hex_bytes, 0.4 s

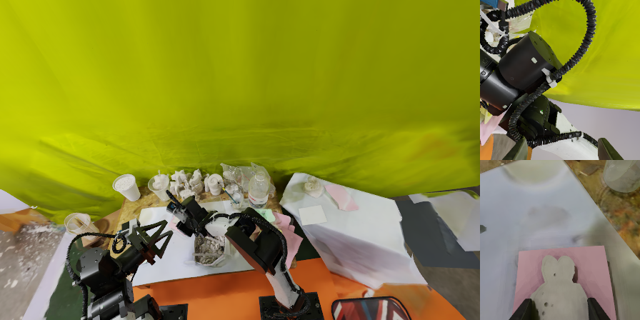R -255 822 364, -66 69 30, 41 0 91, 42. L -230 602 243, 64 6 76, -5 -99 12, 56. Camera 862, -1 76 65, 100 1 0

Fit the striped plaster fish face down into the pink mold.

7DF7EF80F8058E57F8A90800800800800800800673
